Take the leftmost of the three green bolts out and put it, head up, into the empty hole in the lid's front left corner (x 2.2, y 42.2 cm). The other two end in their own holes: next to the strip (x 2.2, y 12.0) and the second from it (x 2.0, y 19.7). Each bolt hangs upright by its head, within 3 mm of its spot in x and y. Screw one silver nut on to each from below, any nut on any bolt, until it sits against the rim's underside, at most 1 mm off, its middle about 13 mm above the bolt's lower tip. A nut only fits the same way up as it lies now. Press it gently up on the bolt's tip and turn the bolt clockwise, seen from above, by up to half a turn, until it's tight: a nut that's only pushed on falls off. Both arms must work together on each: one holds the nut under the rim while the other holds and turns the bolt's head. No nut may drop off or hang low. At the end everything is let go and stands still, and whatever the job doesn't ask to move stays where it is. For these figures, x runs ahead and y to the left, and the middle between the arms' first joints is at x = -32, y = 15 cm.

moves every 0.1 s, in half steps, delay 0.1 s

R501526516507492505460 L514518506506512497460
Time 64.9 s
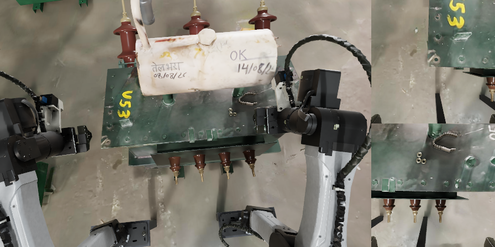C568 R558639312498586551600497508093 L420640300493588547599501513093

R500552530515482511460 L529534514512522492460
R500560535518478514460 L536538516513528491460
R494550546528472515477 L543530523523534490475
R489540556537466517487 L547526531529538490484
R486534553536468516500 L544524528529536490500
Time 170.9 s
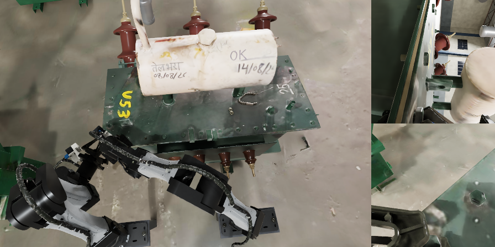C568 R418700315433552553564504577017 L417694315533515593500401516077

L499492501507500505500
L499492501507500505500
L499492501507500505500
L499492501507500505500
L499492501507500505500
R500498500500500500529 L499492501507500505500
R500498500500500500529 L499492501507500505500
R500498500499500501523 L499490501507500505500
R495498491 L499490501505500506500
R495498491 L499488501505500506500
R495498491 L499488501505500506500
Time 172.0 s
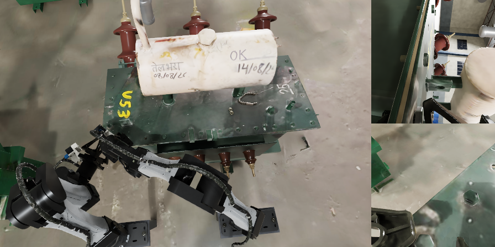C568 R419700316434552555565503576045 L416694315533514593500401515077

R490492492498488504500 L499488501505500506500
R489488494498480507500 L499488501505500506500
R485484495501472510500 L499486501505500506500
R482480495501466513500 L497486503505500506500
R482478492501458513500 L497486503504500504500
R482478489502452511500 L497486503504500504500
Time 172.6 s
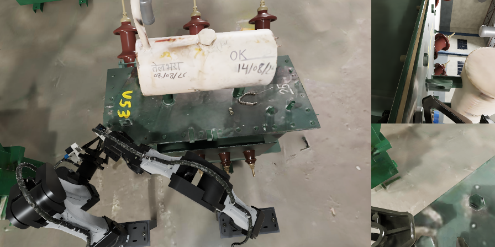C568 R419700316428552546557505582045 L416694315533514593500401515077

R482480489504448513500 L497486503504500504500
R483478491504446513500 L497486503504500504500
R482478492504444513500 L497486503504500504500
R482476492504444513500 L497486503504500504500
R482478489504444513500 L497488503
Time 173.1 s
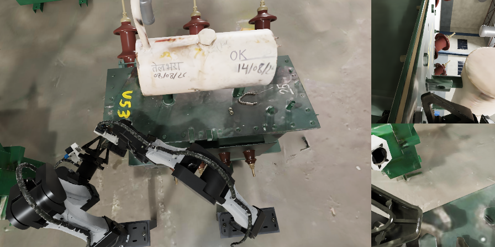C568 R418700316416550523530508595045 L416694315533515593500401515077

R484480488504444513500 L497488503506500503500
R485480487502442511500 L499490501506500503500
R488480487501442513500 L499490501506500503500
R494484487501458510495 L499490501506500503500
R499488484501474510495 L499492501506500503500
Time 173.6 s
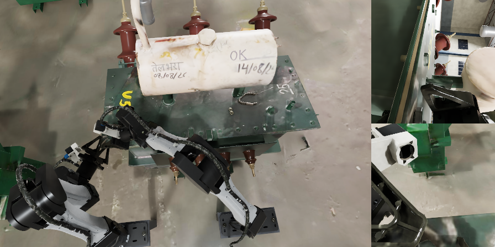C568 R416700316412547495499509600044 L416694315533515593500401516077

R499490487501486507500 L499492501506500503500
R495488491501492507500 L499492501506500503500
R495488494500494506460 L499492501506500503500
R494490497500496506460 L500492500506500503500
R494490497500496506482 L500494500506500503500
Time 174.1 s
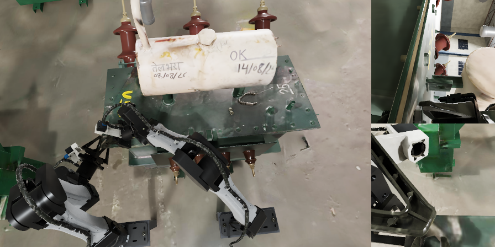C568 R417700315412546489492508599017 L416694315533515593500401516077

R494490497500496506483 L500494500507500505500
R494490497500496506483 L500494500507500505500
R494490497500496506483 L500494500507500505500
R493488498498512504490 L500494500507500505500
R494488500500528503490 L500494500507500505500
R494488500499542501490 L500492500507500505500
R493484501500552497490 L500492500506500503500
R493484504499558496490 L499490501
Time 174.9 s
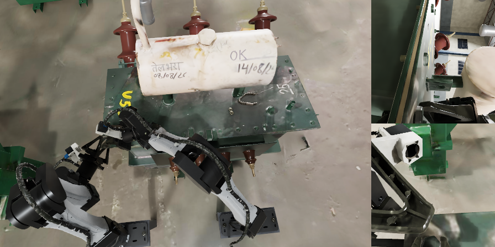C568 R417700315410544499502507600017 L416694315533514593501401515077

R494482505497560497490 L499490501
R494482505497560497490 L499490501
R494482505499560499490 L499490501
R497480506499560499490 L500490500
R500478506500560500490 L501490501
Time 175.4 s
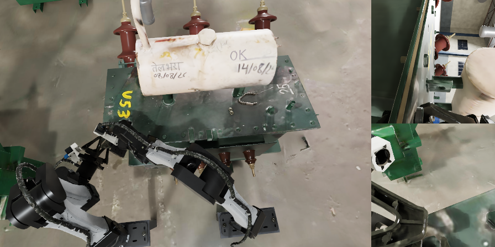C568 R417700316417549528535506594017 L416694315532515593501401515077

R501478507500560500490 L501490501
R503478506499562501490 L501488501
R503478506500546503490 L503488500
R503476506498530504490 L503488500
R501474504498516504490 L501488501
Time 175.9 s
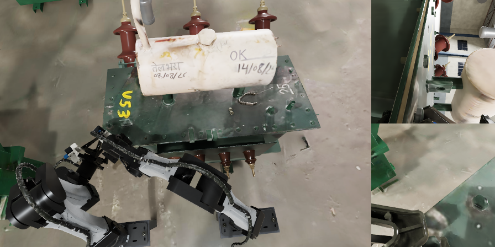C568 R418700315431550552562504579017 L416694315532514594501401515077

R500474506498510504490 L501488501
R500500500500500500490 L501488501
L501488501
L501488501
L501488501
L501488501
L501488501506502503500
L500488503506502503500
L500486503504502504500
L500486503504502504500
L501488501504502504500
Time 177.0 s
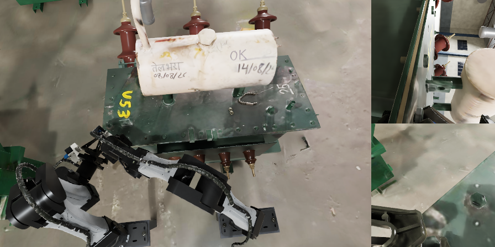C568 R418700315432550553564504577017 L416694315532515593500401515077

L501488501504502504500
L501488501506502503500
R501498501500502500529 L501488501507502505500
R501498501500502500529 L501488501505502506500
R501498501500502500524 L501488501505500506500
L501490501505502506500
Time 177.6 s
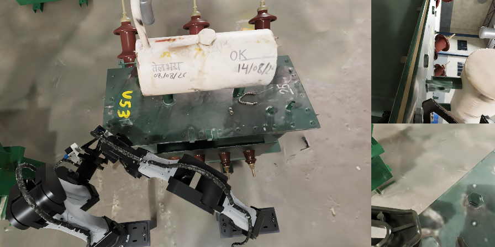C568 R418700316433550554564504577044 L416694315533515593499401516077

R497498497 L501490501505502506500
R497498497 L501488501505502506500
R497498497 L501488501505502506500
R494492497500490503500 L501488501505502506500
R493488498498482504500 L501488501505502506500
R490486498500472506500 L501488501505502506500
R486482494500468508500 L501490501505502506500
R486482491500460508500 L501490501505502506500
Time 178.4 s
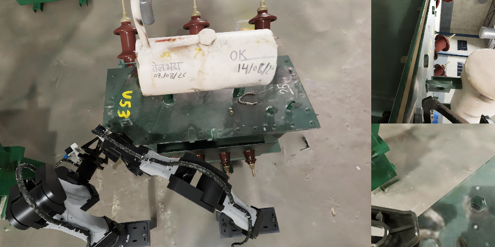C568 R418700316429550549559505581045 L416694315533515593499401516077

R488482490502454509500 L501490501505502506500
R488480490502448509500 L501492501505502506500
R486480491502446509500 L501492501505500506500
R486480491504444510500 L503492500507500505500
R485480492504444510500 L503492500507500505500
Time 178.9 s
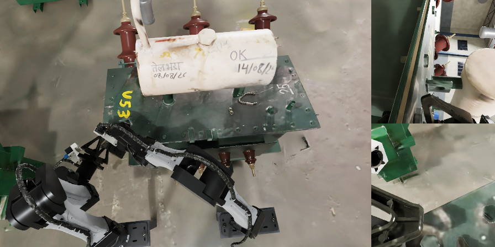C568 R418700316418550527535508593045 L416694315533515593499401516077

R485480489502444511500 L503494500507500505500
R486488488501446510500 L503494500507500505500
R488488487501446510500 L503494500507500505500
R489490485500444508500 L503494500507500505500
R495494486500458506494 L503494500507500505500
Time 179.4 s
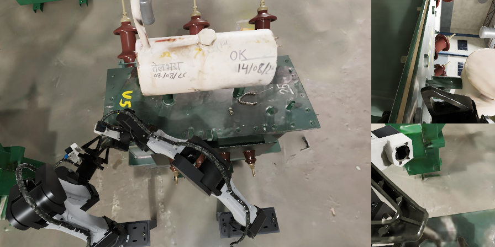C568 R416700316411546500504508600045 L416694315533515593499401516077

R499496484500474506494 L503494500507500505500
R502494485500486503500 L501494499507500505500
R499494490499492501500 L500494500505500506500
R499494493499494501460 L500492500505500506500
R499494496499496501460 L499492499505500506500
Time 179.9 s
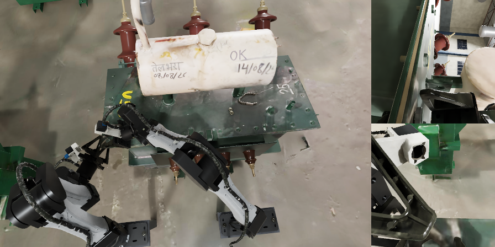C568 R416700315411544488491508599029 L416694315533514593500401515077

R497494500499500501483 L499492499505500506500
R497494500499500501485 L499490501505500506500
R497494500499500501485 L499490501505500506500
R497494500499500501485 L499488501505500506500
R497494500499514499490 L499488501505500506500
R499492501499526499490 L499488501505500506500
R497492503500540497490 L499488501505500506500
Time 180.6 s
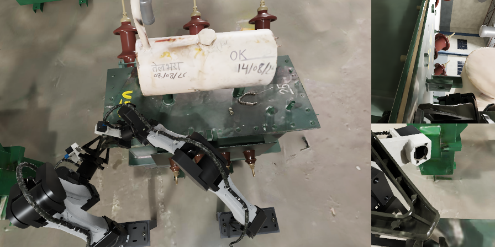C568 R416700315410543489492508599015 L416694315533514593500401515077

R497488503499548496490 L499488501505500506500
R497486506497552494490 L499486501505500506500
R498486507497552494490 L499486501504500504500
R498484507496552496490 L499486501504500504500
R500486506496554496490 L499488501504500504500
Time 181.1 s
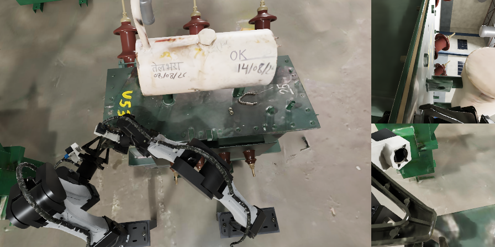C568 R416700315412545513517507598015 L416694315533515593500401515077

R500486506497554497490 L499488501506500503500
R501484507497554497490 L499488501506500503500
R501484504499540499490 L499488501506500503500
R501482504499526501490 L499486501506500503500
R501480504499516501490 L500486500506502503500
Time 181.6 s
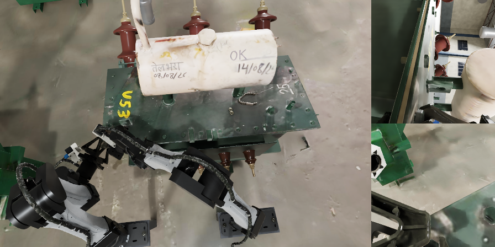C568 R417700315420548535543506590015 L416694315532515593500401515077

R501478501499510501490 L500486500506502503500
R500500500500500500490 L499486501506502503500
L499484501506502503500
L499484501506502503500
L499484501506502503500
L499484501506502503500
L499484501506502503500
L499484501506502503500
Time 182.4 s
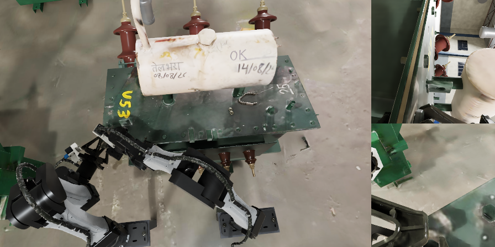C568 R417700316421549537546507589015 L416694315532515593500401516077

L499484501506502503500
L500486503506502503500
L501486501507502505500
L501488501507502505500
L500488500507502505500
R495470507504502507490 L501488501507502505500
R491442514509502516490 L501488501507502505500
R486414518515504522490 L501490501507502505500
R481386523518504529490 L501490499507502505500
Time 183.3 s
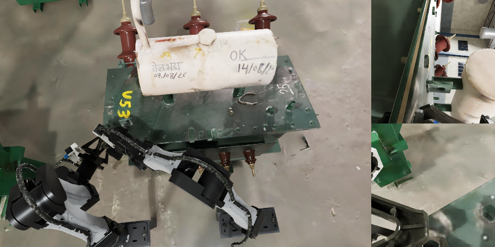C568 R417700315421548537545507589015 L416694315532515593500401516077

R482388522518504529490 L501490499507502505500
R482388522517504528490 L501490499507502505500
R481390520517502528490 L503492500507502505500
R481390520517502528490 L501490499507502505500
R481390520517502528490 L501490499507502505500
R479390519517502528490 L503490500507502505500
R479388519517502528490 L503490500507502505500
R479390519517502528490 L501490499507502505500
R479390519517502528490 L501490499507502505500
R481390518517502528490 L503490500507502505500
R479390519517502528490 L503490500507502505500
R479390519517502528490 L501490499507502505500
R479390519517502528490 L501490499507502505500
R479390519517502528490 L503490500507502505500
R479390519517502528490 L503490500507502505500
R481392518517502528490 L500490500507502505500
R479394516517502528490 L500490500507502505500
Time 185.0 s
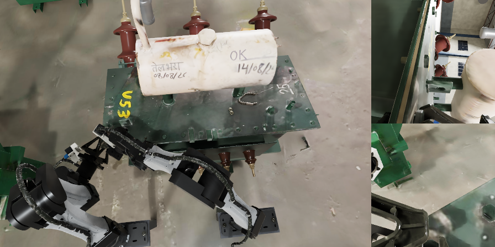C568 R417700315421548537545507589015 L416694315532515593500401516077

R479396516517502528490 L500490500507502505500
R479396516517502528490 L503492497505502506513
R479396516517502528490 L503496494505502506513
R487422515512502519490 L503500492501502504508
R492450515508504512490 L500508492
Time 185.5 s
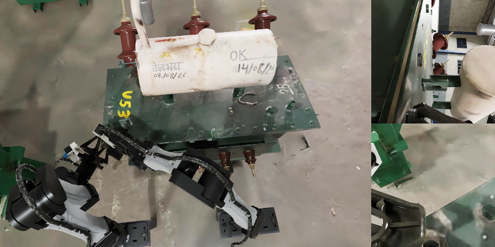C568 R417700315421548537546507589015 L416693315534513593502401513089

R499476514504504504490 L499508490
R506500513501504499490 L499508490
R506502513 L502510490
R506502513 L493510474
R506502513 L488510463
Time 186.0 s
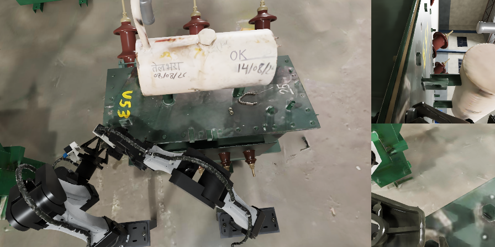C568 R417700315421548537545507589015 L417692315534513593504401512090

R506502513501506499490 L485510457
R506502516501506499490 L485516462493496495500
R500500500500500500490 L500500500500500500500
L500500500
L497500508
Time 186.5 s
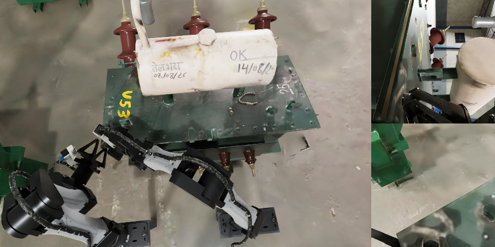C568 R417700315421549536545507589015 L416690310537510592505401509091

L495502507
R504504504500502497490 L495502507
R508508512 L495502507
R511514517499504496490 L495500507
R513518523500506494490 L495502507
R516522529499506493490 L495502507
R517524536499508493490 L495500507
R518524538499508493490 L495500507
R518524540499508493490 L495502507
R518524540499510493490 L495502507
R518524543499510493490 L495502507
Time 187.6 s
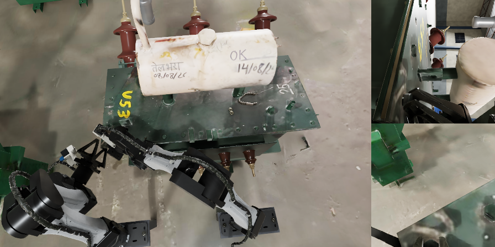C568 R417700315420549535544508590015 L416690310537510592505401509091

R518524546502510493490 L495502507
R519524550502510493490 L495502507
R517524552502510493490 L495500507
R517524552502512493490 L495502507
R517524552503514494490 L494502505
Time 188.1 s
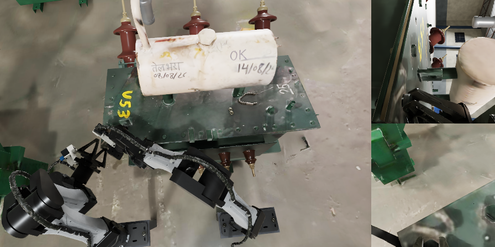C568 R417700315420550533543508590015 L416690311537510592504401510091

R519524553503514494490 L496500504
R519524553503514494490 L494500505
R519524553503514494490 L494502505
R519524553503514494490 L496502504
R519524553503514494490 L496500504
R518534549502514493490 L496500504
R518540546500512492490 L496502504
R518548543499512490490 L496502504
R519552542499512490490 L494500505
R519558539498512489490 L496500504
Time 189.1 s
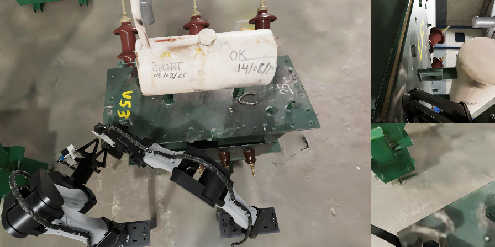C568 R417700315420551533542509590015 L416690311537510592504401510091

R518562535496510487490 L496502504
R518568535496510487490 L496502504
R520572531496510484490 L494500505
R520570528496510484490 L494500505
R520570528496510484490 L494502505
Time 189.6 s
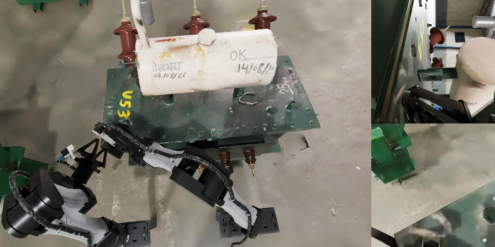C568 R417700316420551533542509590015 L416690311537510592504401510091

R520570528496510484490 L496500504
R518570529495510486490 L494500505
R520570528495510486490 L494502505
R520570528498510486490 L496502504
R521570526498512486490 L494500505
R521570526498512486490 L496500504
R523568525496512487490 L496502504
R523570525496512487490 L496502504
R523570525498512486490 L494500505
R523570525498512486490 L494500505
R522570524496512487490 L496500504
R522568524496512487490 L496502504
R523570522498512486490 L496502504
R523570522498512486490 L496500504
R522570521496512487490 L494500505
R522570521496512487490 L494502505
R522570521496512487490 L496502504
R522570521498512486490 L496500504
R522570521498512486490 L496500504
R511562498495504488490 L499520501489496491500
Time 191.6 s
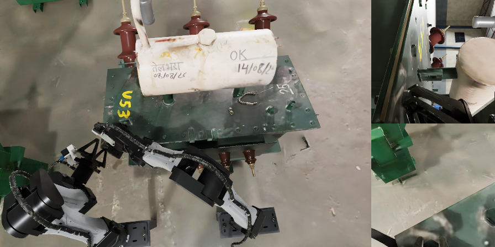C568 R416700316420551532542509591015 L416690311537510592504401510091

R501554477492496491490 L501538499478496479500
R502554479492496491527 L505548493470494473500
R502554479492496491527 L508560490465496467500
R502530479491496490522 L502560479465496467500
R504510478491496490500 L499560469466496469500
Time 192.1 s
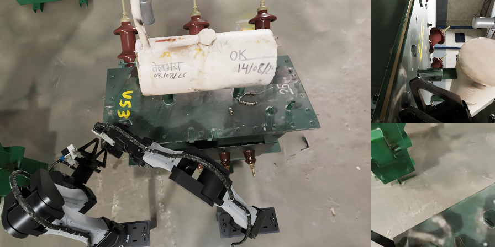C568 R416700316420550533542508590040 L416690311538511592503401510091

R504500478491496490500 L496560463466494469500
R513490472491496490500 L498556459467494470500
R518482470490494492500 L496552457467494470500
R523476469492494494500 L498550459467492470500
R521476470494494497500 L499550460469492472500
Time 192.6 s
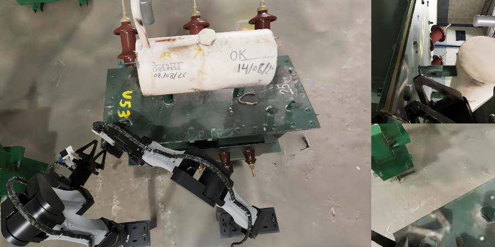C568 R417699316422553533543508590041 L415690309539512591502401512091

R521482470494494497500 L502552463470492470500
R518490470493494495500 L507564466465494464500
R517492468493494495500 L509568465462492461500
R518490470493494495500 L507566466462492461500
R517490471493492498500 L507564466464492460500
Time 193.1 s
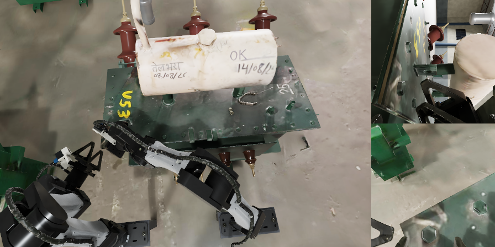C568 R420695315422554533543508590041 L414687307539511591507401509091

R513492472493492498500 L507568469464492460500
R508496473493492498500 L510568472464492460500
R504500472494492497500 L510566475465492462500
R503502470494492497500 L508562476465490462500
R504500472494492497500 L508562476466490463500
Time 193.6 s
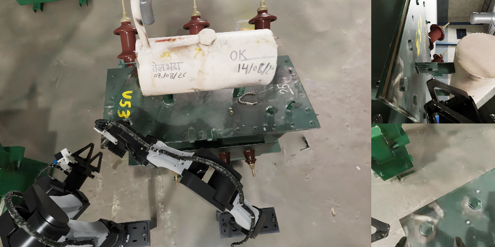C568 R422694315423554533544508589041 L413687305540511591506401510091

R503500470494492497500 L508562476466490463500
R503500470494492497500 L508562476465490462500
R503500470494492500500 L508564476465490462500
R503498470494492500500 L508564476465490462500
R501498472494492500500 L508564476465490462500
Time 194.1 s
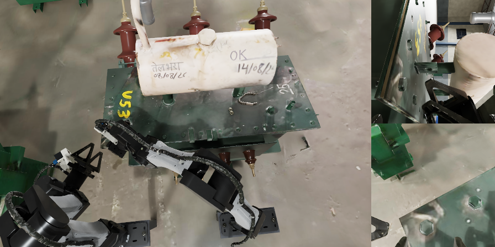C568 R422695315423554533544508589041 L413687305540511591506401510091

R500494473494492500500 L508564476465490462500
R500494473494492500500 L508564476465490462500
R500492473496492501500 L508564476465490462500
R500494473494492500500 L508564476465490462500
R500492473496492501500 L510562478466492463500
R500494473494492500500 L512558481469494466500
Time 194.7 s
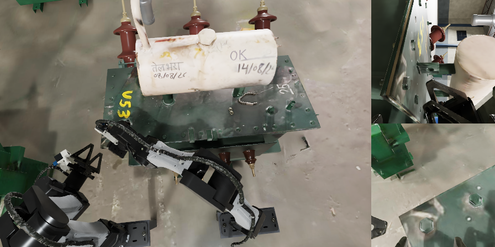C568 R422695315423555533544508589041 L413688305538512592504401512091

R500494473494492500500 L512550486472496469500
R500492473496492501500 L512546486475496469500
R500494473494492500500 L512544486476496471500
R500494473494492500500 L513542488476496471500
R500492473496492501500 L512542489476496471500
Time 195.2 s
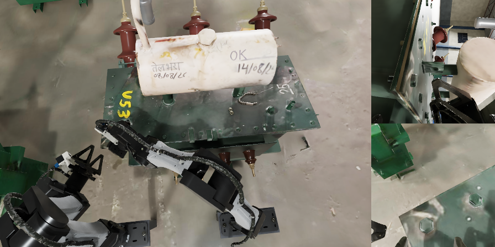C568 R422695315423555533544508589041 L413690304538514592502401514091

R500494473494492500500 L510540488477496472500
R500494473494492500500 L512540489477496472500
R500494473494492500500 L512540489476498471500
R500492473496492501500 L512540489476498471500
R500494473494492500500 L512540489476498471500
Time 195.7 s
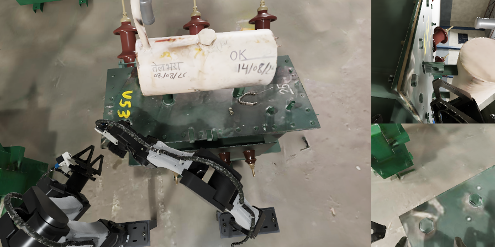C568 R422695315423555533544508589041 L413690304537514592502401514091

R498496474494492500500 L510538491477498472500
R498498474496492498500 L510538491477498472500
R498500474496492498500 L510538491477498472500
R497498476496492498500 L510538491477498472500
R498498477496492501500 L510538491477498472500
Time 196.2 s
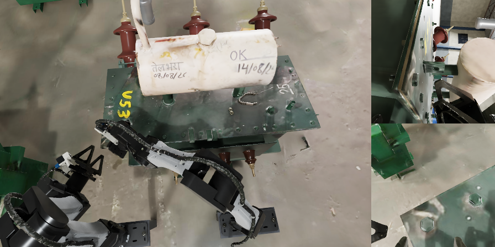C568 R423694315423555533544508589041 L413690304537514592502401515091

R498498477496494501500 L510538491477498472500
R497496476496492501500 L510536491479498474500
R497496476496492501500 L509532492480498475500
R497496479496492501500 L509528492484498479500
R495496477496492501500 L507524493485498481500
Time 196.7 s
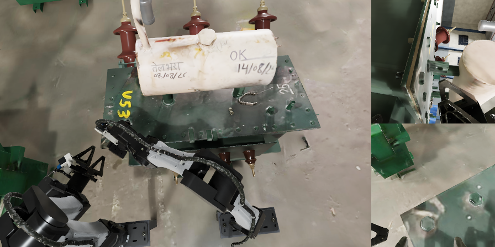C568 R423694315423555533544508589041 L413692304537516591497402518091

R495496477497494500500 L507522493487498482500
R497496479497494500500 L507520493487500482500
R497496479497494500500 L507518493487500482500
R519490477497496503486 L523522493490494492491
R539484475497498503486 L537522490494490503491
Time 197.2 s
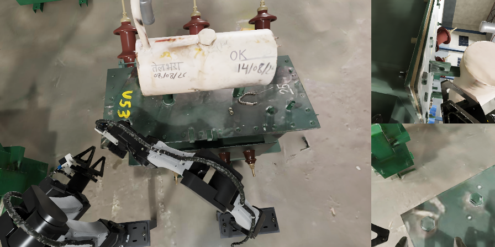C568 R423695314423555532544509589038 L413693303537517592497402519089

R555478471498500504493 L549524491497484511493
R556466481501502507500 L548518494501484518500
R557468489502504509500 L545510508493486520500
R556474493502504509500 L543504518484488515500
R557480494501504507500 L547502525475490512500
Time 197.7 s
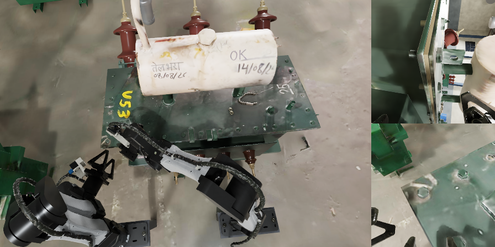C568 R435691312424555535547508588028 L424696302530521593507402520081

R557484494501504507500 L550520519463488504500
R567482496501504507500 L559552508452486492500
R574482498501504507500 L564572504448484488500
R577480498501504507500 L564572504451484488500
R577484498502502509500 L561562504459482491494
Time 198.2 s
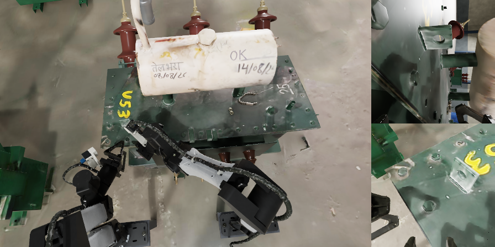C568 R451689314426553542553508584028 L439692308530529591517405525081

R575486496502502509500 L555546507471482494494
R574492498501500507500 L553536511478482496500
R572492499501500507500 L550530514487482495500
R572492499501498507500 L552522515497482494500
R571496498501498507500 L552512518506482492500
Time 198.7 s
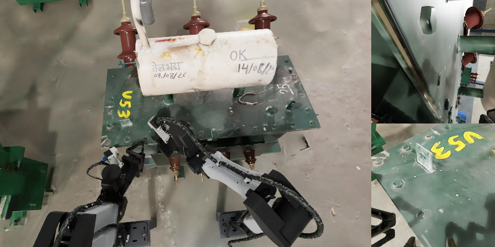C568 R469686317428550549560509579028 L456698309531539587516408536075

R571498498501498507500 L554498521513482491500
R569500499501498507500 L555486525517484489500
R569500499501498507500 L557488524516484491500
R568502500501496507500 L532490520512484492500
R566502502501496507500 L506494513506486495500
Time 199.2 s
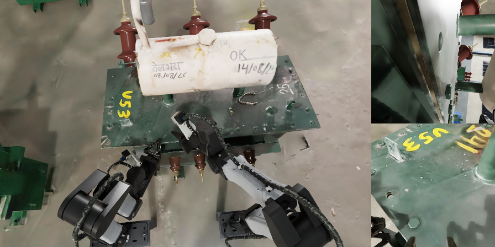C568 R488685322431547556566509574028 L471700311531532590512405529075

R565504500501494507500 L487500506500486497500
R564506502501494507500 L487510501494490500500
R562508500501494507500 L490518498491494502500
R561508501501494507500 L493522498490496501500
R561510501501494507500 L494522497490496501500
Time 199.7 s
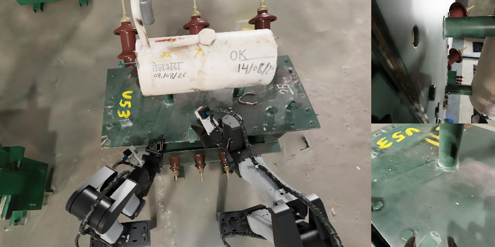C568 R506685327435544562572510569028 L471696313528526592509403524075

R561510504501494507500 L494522497490496501500
R558512504501492507500 L494524497489496502500
R555520507500492508500 L494526497489496502500
R553526508497492508500 L496526496490498504500
R552526512497492508500 L496526496488498505500
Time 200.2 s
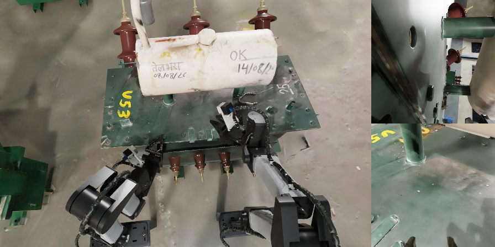C568 R524686332439541567577510564028 L471696313528525593508403524075

R553520519500492508500 L496526496488498505500
R551516526504492510500 L496526496488498505500
R545514526505492509500 L496526496487498504500
R525510515504490507500 L495526494487498504500
R512510513504490507500 L495528494487498504500
